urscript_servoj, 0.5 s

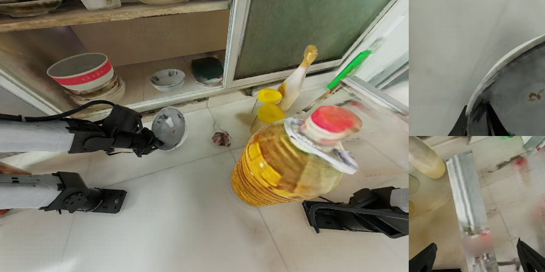R joints -41 90 111 -88 -16 -36, 271 -573 324, 48 -4 -88, -3 -100 3, 92. L joints -34 75 24 -7 3 -85, 224 236 25, 40 -33 -85, 65 -55 52, 19. Camera -20 6 459, 56 6 -82, 6 -100 -3
servoj([-0.7236, 1.5627, 1.9331, -1.5340, -0.2851, -0.6353]) # right
rq_move(0) # right
servoj([-0.5967, 1.3161, 0.4156, -0.1306, 0.0531, -1.4808]) # left
rq_move(202) # left

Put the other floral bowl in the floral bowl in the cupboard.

servoj([-0.5824, 1.3023, 0.3400, -0.1030, 0.0582, -1.4765]) # left
rq_move(208) # left
